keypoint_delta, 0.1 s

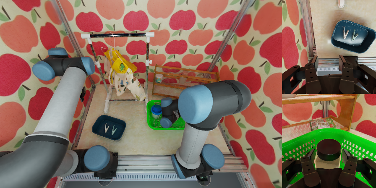R 335 814 531, 64 39 66, 72 0 -70, 56. L -404 560 435, 1 97 -26, 100 0 1, 44. Camera 893, -1 76 65, 100 2 0

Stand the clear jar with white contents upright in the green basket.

R500467500503499497496499503 L500500500504500500495500500
